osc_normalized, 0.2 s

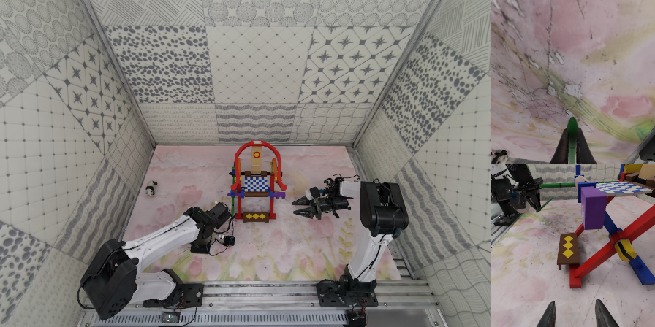R 296 -159 90, -1 97 -23, 100 0 -4, 38. L 163 221 65, 13 20 -97, -99 7 -12, 8. Camera -118 57 881, 64 -1 -77, 0 -100 0

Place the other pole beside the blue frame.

[0.000, 0.000, 0.000, 0.000, 0.000, 0.000, 0.15, -0.073, -0.162, 0.054, -0.045, -0.074, -0.198, 1.00]
